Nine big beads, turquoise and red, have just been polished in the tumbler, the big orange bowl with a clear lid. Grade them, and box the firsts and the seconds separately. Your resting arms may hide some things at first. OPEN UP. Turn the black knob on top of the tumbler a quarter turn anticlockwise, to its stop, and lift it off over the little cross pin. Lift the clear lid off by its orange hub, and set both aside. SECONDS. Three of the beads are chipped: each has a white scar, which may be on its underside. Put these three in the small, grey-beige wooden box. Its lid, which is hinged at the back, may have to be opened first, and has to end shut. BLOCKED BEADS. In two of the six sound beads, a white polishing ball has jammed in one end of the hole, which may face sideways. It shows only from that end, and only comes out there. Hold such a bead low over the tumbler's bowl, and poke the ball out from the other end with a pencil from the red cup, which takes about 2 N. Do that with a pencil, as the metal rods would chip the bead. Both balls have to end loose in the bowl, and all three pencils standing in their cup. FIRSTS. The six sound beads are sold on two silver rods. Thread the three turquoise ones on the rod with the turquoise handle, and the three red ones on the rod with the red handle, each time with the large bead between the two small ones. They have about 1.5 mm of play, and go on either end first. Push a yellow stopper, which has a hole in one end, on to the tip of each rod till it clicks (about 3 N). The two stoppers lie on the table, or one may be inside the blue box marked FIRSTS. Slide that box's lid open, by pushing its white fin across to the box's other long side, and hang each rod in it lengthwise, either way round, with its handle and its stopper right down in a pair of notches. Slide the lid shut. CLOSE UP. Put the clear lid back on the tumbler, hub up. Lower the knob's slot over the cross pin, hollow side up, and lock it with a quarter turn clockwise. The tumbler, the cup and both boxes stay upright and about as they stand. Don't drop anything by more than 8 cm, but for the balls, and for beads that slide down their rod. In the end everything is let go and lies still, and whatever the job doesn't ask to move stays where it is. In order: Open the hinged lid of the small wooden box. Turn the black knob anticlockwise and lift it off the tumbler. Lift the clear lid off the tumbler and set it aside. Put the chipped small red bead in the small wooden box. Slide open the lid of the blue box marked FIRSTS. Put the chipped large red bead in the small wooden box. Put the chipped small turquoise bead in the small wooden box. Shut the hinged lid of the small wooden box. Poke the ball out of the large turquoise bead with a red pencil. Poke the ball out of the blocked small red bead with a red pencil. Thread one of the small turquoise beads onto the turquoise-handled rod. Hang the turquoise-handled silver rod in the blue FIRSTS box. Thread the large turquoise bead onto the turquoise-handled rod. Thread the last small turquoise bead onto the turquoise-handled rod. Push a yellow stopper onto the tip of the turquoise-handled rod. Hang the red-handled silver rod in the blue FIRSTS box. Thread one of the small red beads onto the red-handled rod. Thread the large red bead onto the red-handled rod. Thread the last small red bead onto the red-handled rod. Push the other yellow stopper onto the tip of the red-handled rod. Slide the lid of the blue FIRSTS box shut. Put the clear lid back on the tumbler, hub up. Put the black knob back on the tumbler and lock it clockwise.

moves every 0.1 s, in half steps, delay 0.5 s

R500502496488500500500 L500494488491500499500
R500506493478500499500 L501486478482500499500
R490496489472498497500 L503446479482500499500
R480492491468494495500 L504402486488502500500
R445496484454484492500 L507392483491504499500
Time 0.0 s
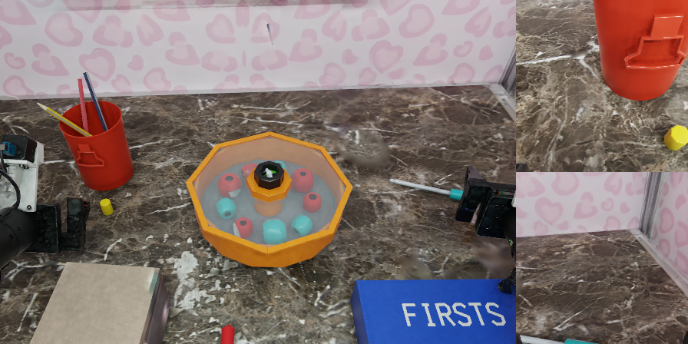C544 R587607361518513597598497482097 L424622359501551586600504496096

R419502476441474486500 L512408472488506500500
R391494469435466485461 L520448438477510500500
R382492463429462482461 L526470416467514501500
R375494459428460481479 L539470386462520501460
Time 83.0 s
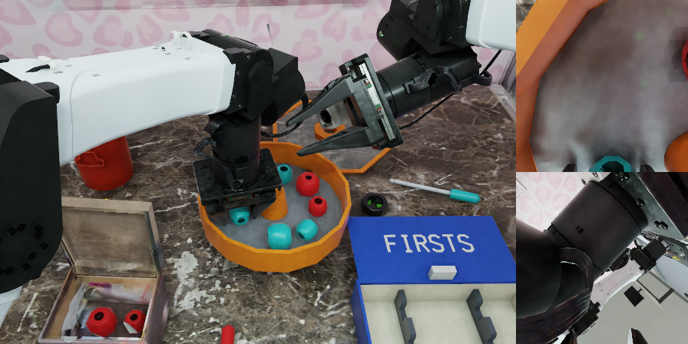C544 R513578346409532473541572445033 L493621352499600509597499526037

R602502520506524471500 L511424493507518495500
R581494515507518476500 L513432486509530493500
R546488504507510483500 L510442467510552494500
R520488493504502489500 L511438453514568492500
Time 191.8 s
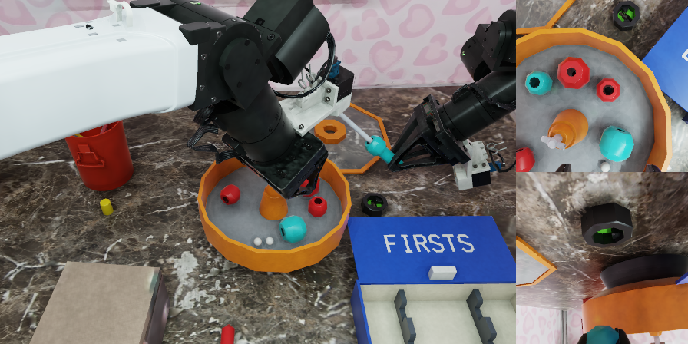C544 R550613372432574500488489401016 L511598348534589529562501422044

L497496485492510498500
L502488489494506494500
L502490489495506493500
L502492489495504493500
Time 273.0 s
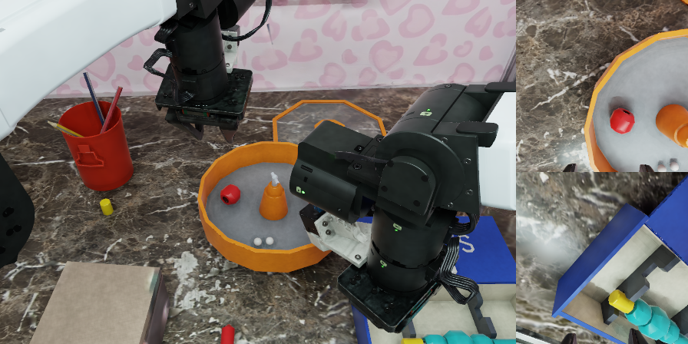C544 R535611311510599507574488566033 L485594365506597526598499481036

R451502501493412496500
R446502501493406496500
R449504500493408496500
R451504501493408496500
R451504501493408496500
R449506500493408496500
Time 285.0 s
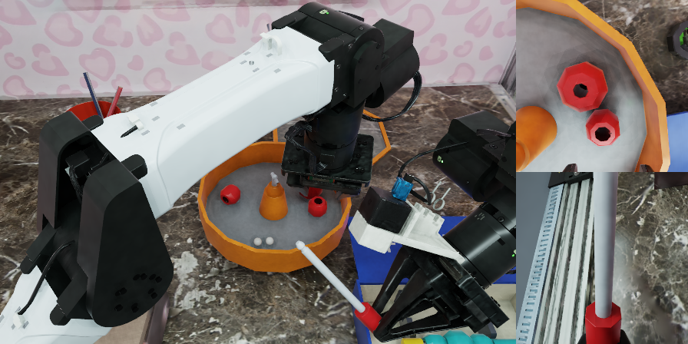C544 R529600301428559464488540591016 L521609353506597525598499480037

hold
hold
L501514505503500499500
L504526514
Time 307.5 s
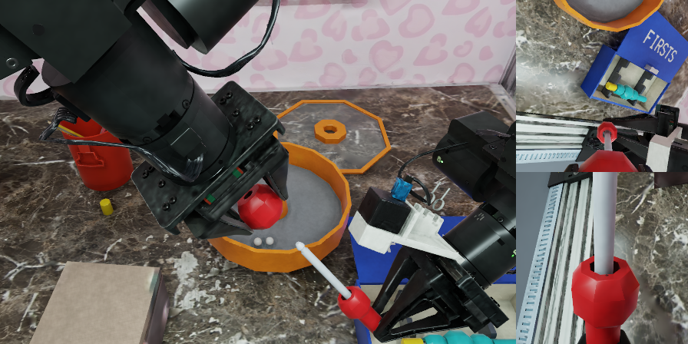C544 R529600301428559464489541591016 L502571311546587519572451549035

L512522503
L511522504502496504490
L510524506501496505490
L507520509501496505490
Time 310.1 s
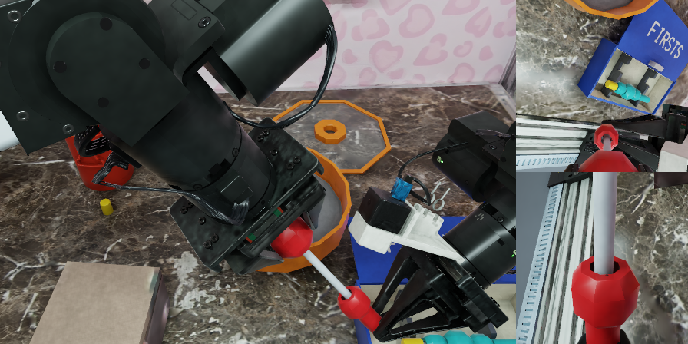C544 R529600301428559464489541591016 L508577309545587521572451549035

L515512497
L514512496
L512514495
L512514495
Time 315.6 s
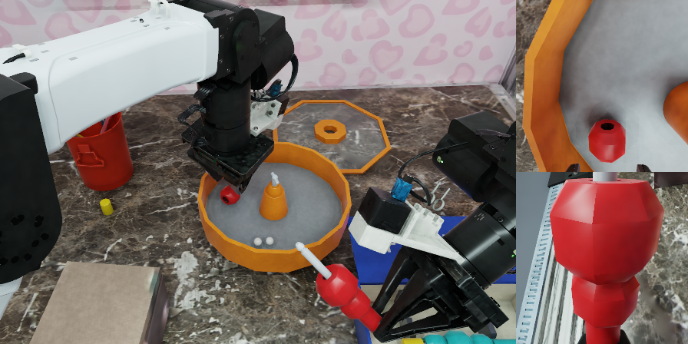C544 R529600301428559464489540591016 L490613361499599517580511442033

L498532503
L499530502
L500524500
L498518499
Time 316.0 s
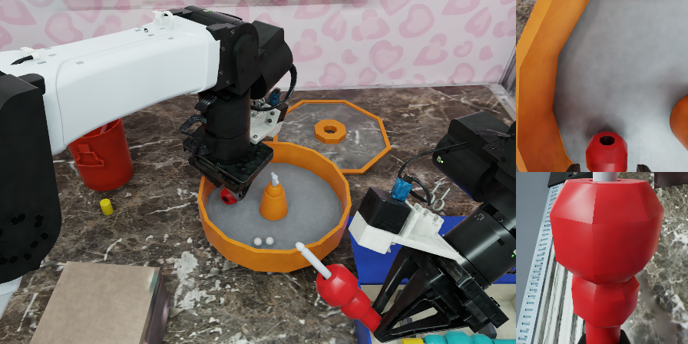C544 R529600301428559464489540591016 L490616361499598517581511442033

L498514499
L498514499
L498514496
L498514496
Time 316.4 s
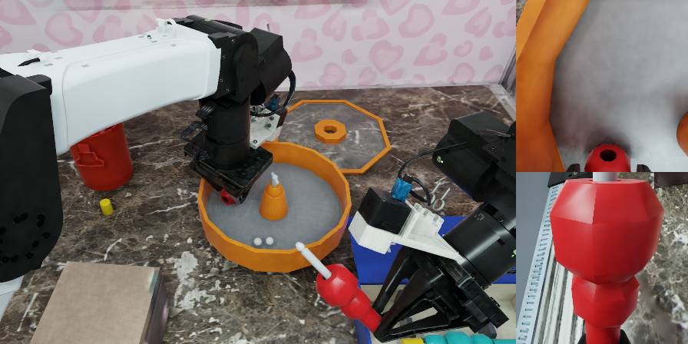C544 R529600301428559464489540591016 L490618362499598517581511442033

L498512496
L500504500
hold
hold
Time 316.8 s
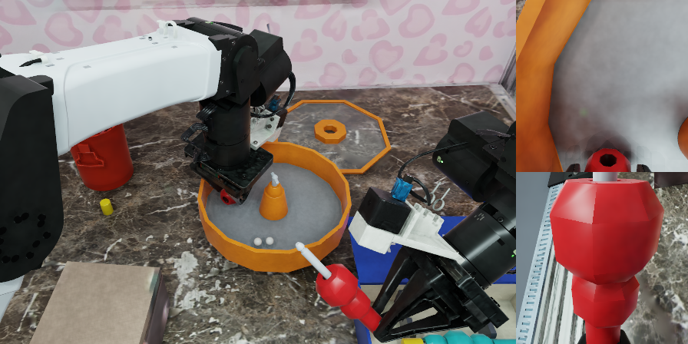C544 R529600301428559464489540591016 L490619362499598518581511442033

hold
hold
L498500496497498501482
L495500493496498502482
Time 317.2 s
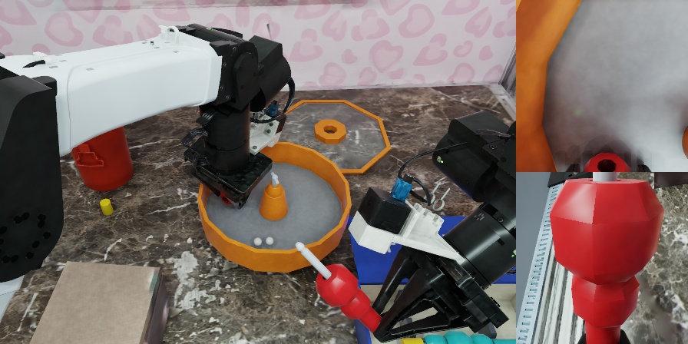C544 R529600301428559464489540591016 L489620362499599517581511442033

L493478484494498503488
L492454479493500505489
L495428481495500504489
L499410486501502503490
L496416484506512506490
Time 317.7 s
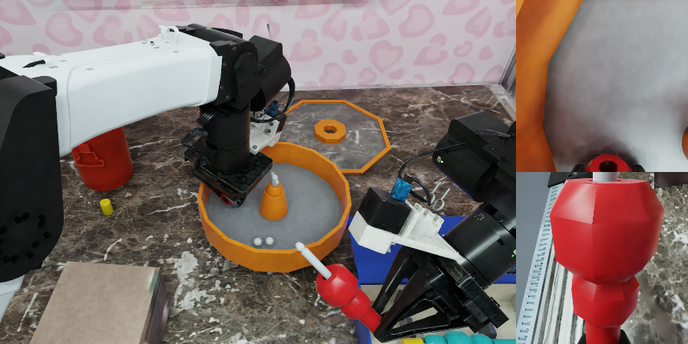C544 R529600301428559464489540591016 L489620362499599517581511442027

L492426479510520511490
L485418454516540521490
L485390435525556524490
L483368418529568529490
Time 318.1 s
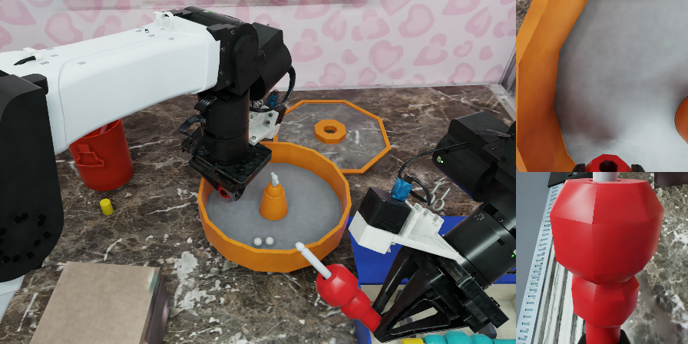C544 R529600301428559464489540591016 L489614361498599516581511442027

L483360418534572529490
L482372424535570532490
L480392428532568537490
L484404433532568540490
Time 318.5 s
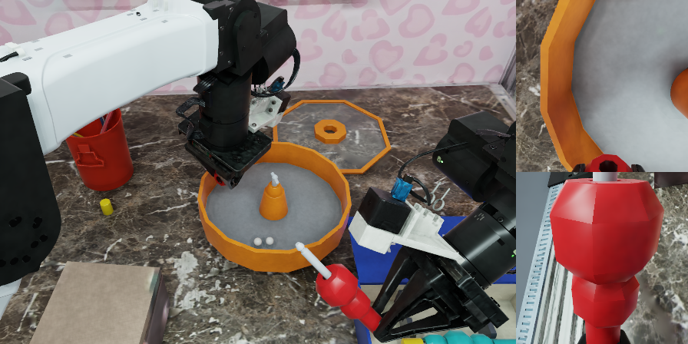C544 R529600301428559464489540591016 L488608359493598520574518435027

L487410435534566541490
L492414438536564542490
L497414445539564541490
L507422453541562540490
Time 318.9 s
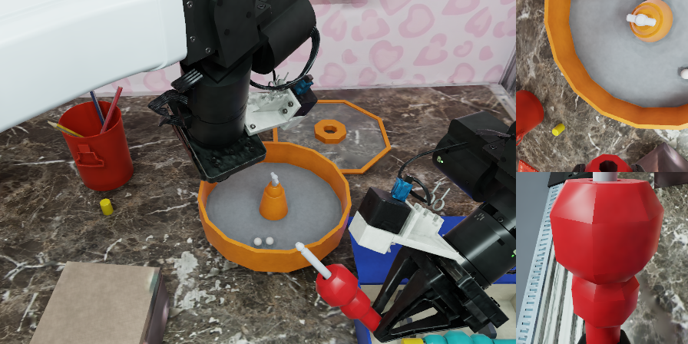C544 R529600301428559464489540591016 L487589346491592537544537419027

L511430458541560540490
L520438463543556541490
L525442466546554541490
L533450471548552540490
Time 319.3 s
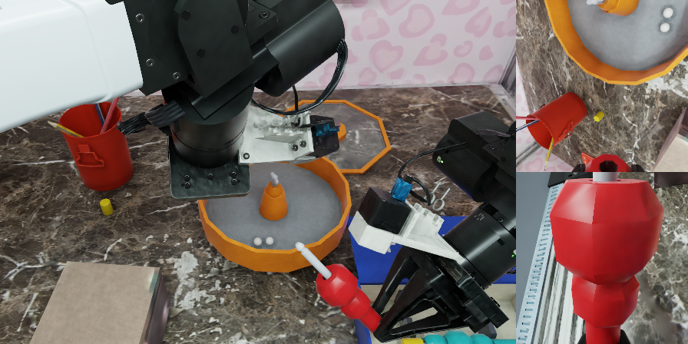C544 R529600301428559464489540591016 L487578334489584553506554416026

L537456476548550540490
L542464480548546537490
L543472481545542533490
L535482484536532526490
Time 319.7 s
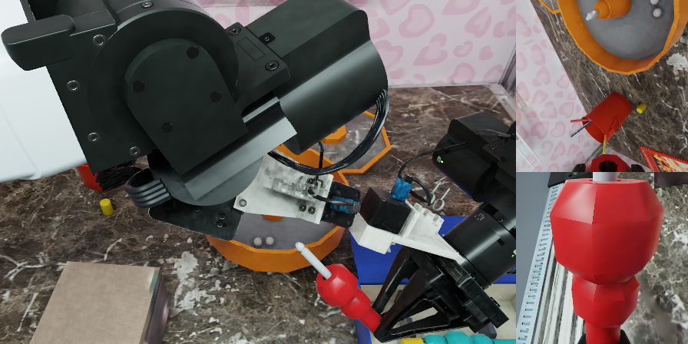C544 R529600301428559464489540591016 L490572326492572569467564431026

L526484483529522517490
L523482481520512505490
L521486475513506498490
L513484482507504495490
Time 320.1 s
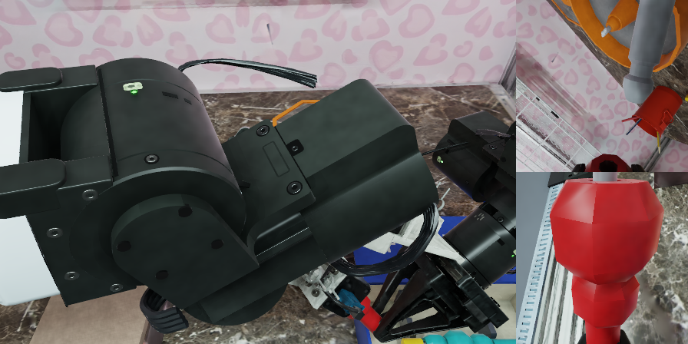C544 R529600301428559464489540591016 L497572321499556583435563457026

L506488490506500494490
L501486498505498496490
L501486498505498496490
L501486498503498495490
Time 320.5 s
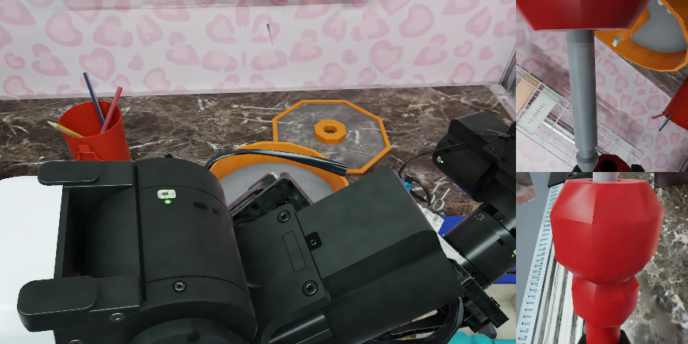C544 R529600301428559464489540591016 L501574318504547588423557472026

L499486497503498495490
L499486497503500495490
L501486498
L501488498
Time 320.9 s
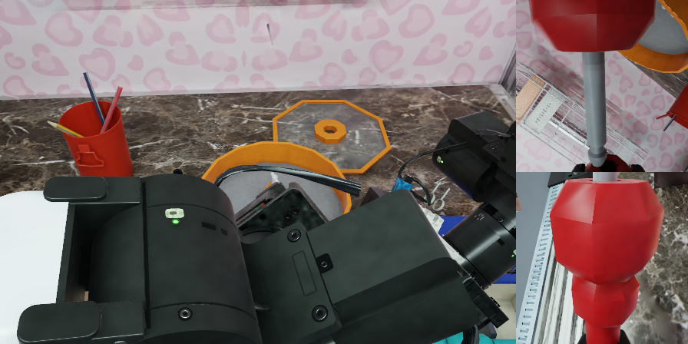C544 R529600301428559464489540591016 L503574316505546589423558474026

L500488500
L500488500
L500490500
L500492500
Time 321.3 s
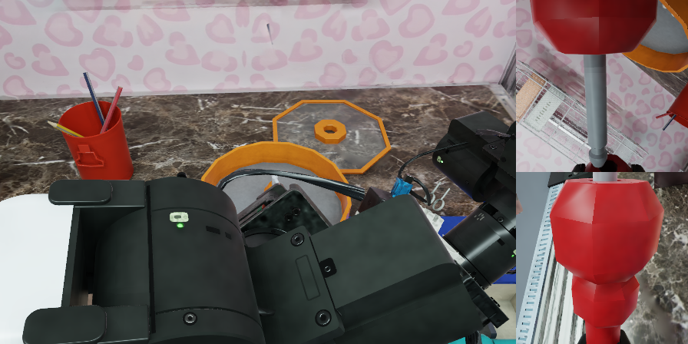C544 R529600301428559464489540591016 L503574316504545589423558474026

L498494499
L500496500
hold
hold
hold
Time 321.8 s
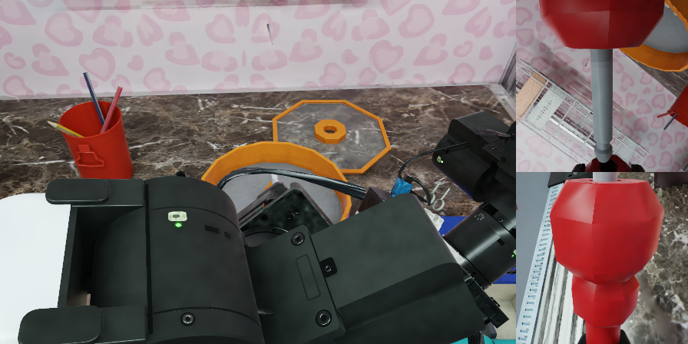C544 R529600301428559464489540591016 L503573316505545589423559474026

hold
L506504494
L509508489
L509508489
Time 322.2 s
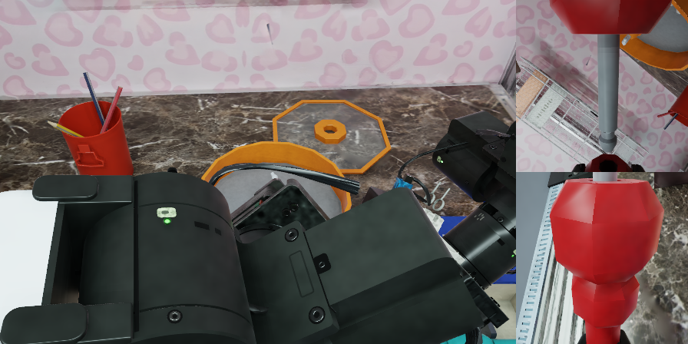C544 R529600301428559464489540591016 L503572316505545589424560475026

L509512489
L506518490
L507520492500496504490
L508524491499496506490
L507524492499496506490
L506522494500496504490
L502520497500496504490
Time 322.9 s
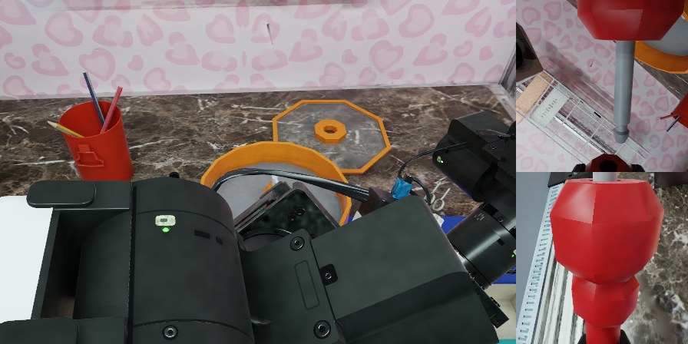C544 R529600301428559464489540591016 L504571314508544590425562476026

L500518500499496506490
L500518500500498507490
L500516500500498507490
L500516500500498507490
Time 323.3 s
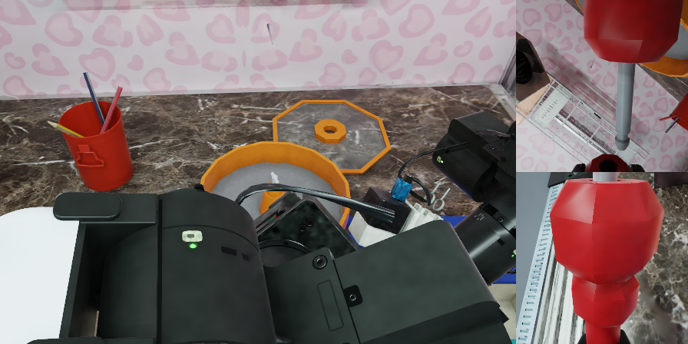C544 R529600301428559464489540591016 L506572312507544590425562476026

L498516499499498506490
L497512501
L497506501
hold
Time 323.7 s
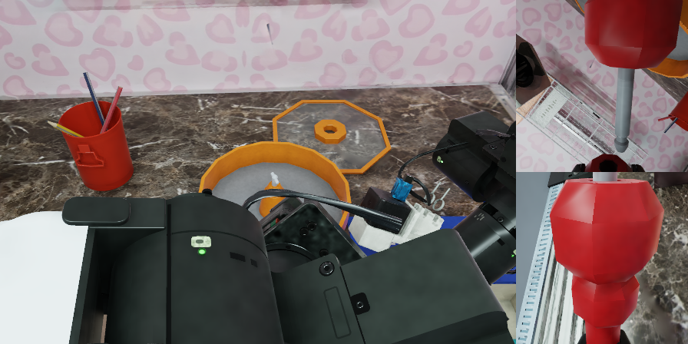C544 R529600301428559464489540591016 L506572312507544590426562475026

hold
L498504499
L499504497
L501506494
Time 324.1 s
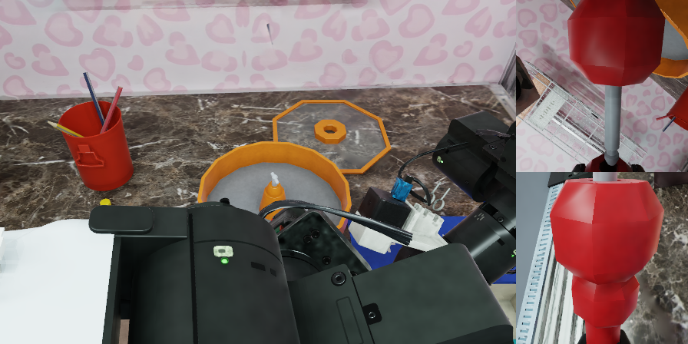C544 R529600301428559464489540591016 L506574312505544590424560475026

L504508493
L507508492
L507508495
L509506496
L508504498
L511508497
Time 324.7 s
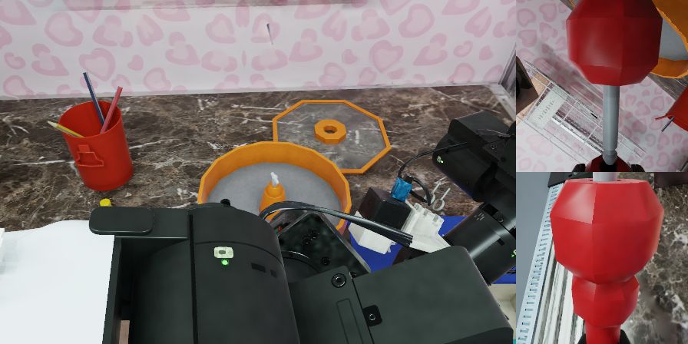C544 R529600301428559464489540591016 L506574312505544590425560474026

L515512495
L517516494
L520518493
L517516494
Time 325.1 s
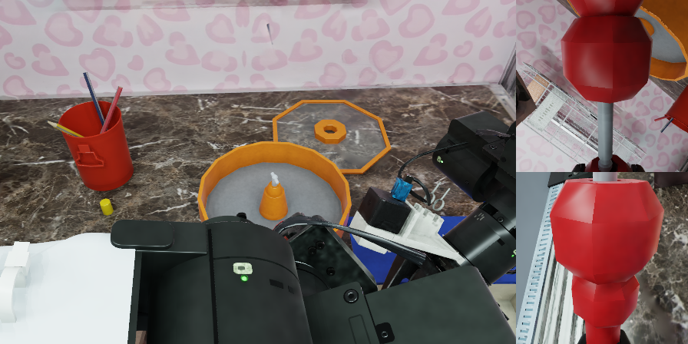C544 R529600301428559464489541591016 L507576311504544590424560474026

L517514494
L517514494
L516516493
L512510495
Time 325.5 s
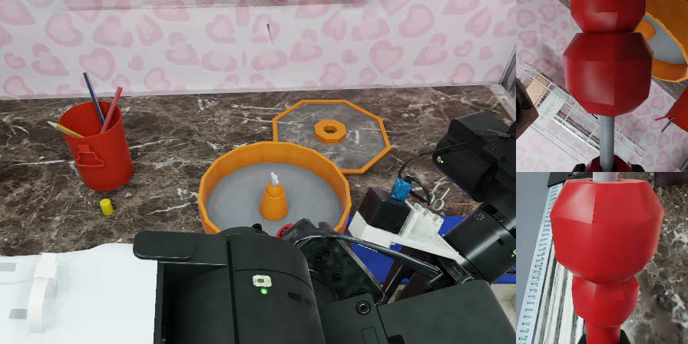C544 R529601301428560464489541591016 L508577311504543590424560475026

L509506496
L506504497
L506504497
L506504497
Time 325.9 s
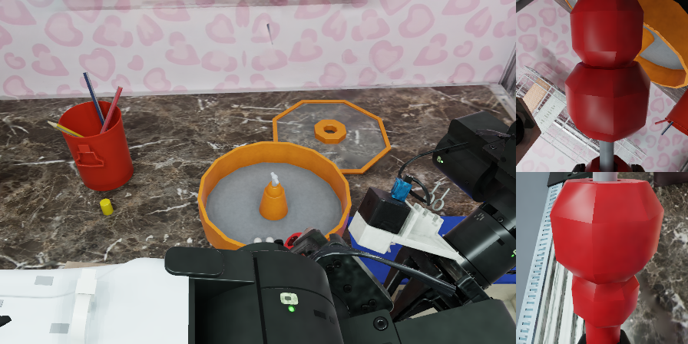C544 R529601301428560464489541591016 L510579310504543590424560475026

L506504497
L505504499
L504502498
hold
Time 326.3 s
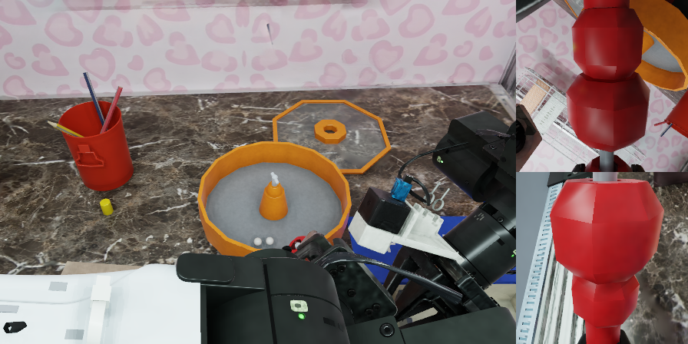C544 R529601301428560464489541591016 L510580310504543590424560475026

hold
hold
hold
L497500501500500500514
L493500500499498502512
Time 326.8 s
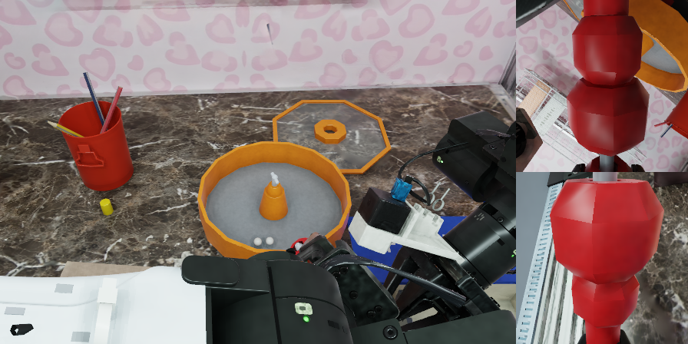C544 R529601301428560464489541591016 L511580310504543590424560475026

L488494486501498503509
L482486471501496503500
L484480460502496501500
L482476459503494499500
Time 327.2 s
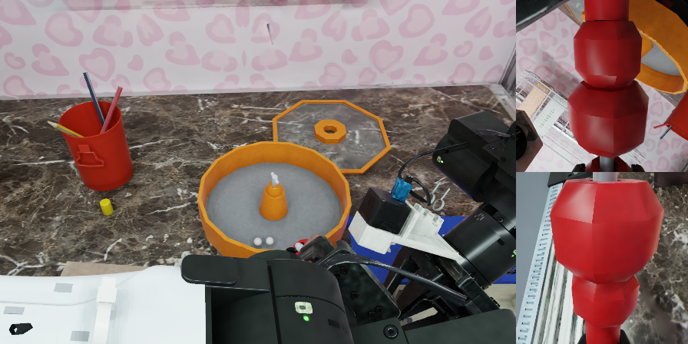C544 R529601301428559464489540591016 L511580310505544590424560474027

L471476471505486491500
L461474484506480482500
L439472506510468467500
L422470522513458454500
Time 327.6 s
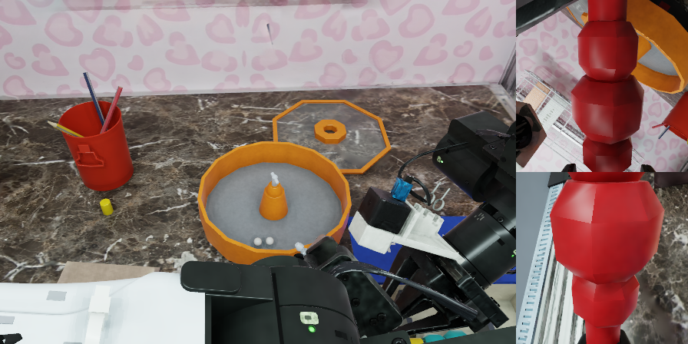C544 R529600301428559464489540591016 L511579307505545589425561474038

L407466531515450444500
L394464538514446436500
L389468544515444435494
L393476544516446433494
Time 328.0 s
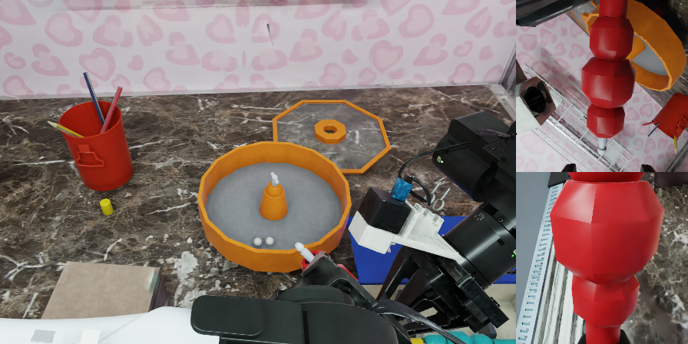C544 R529600301428559464489540591016 L509576301504546589431566469038

L401488546515446435500
L407496548515446435500
L414504552515448435500
L420512553514448432500
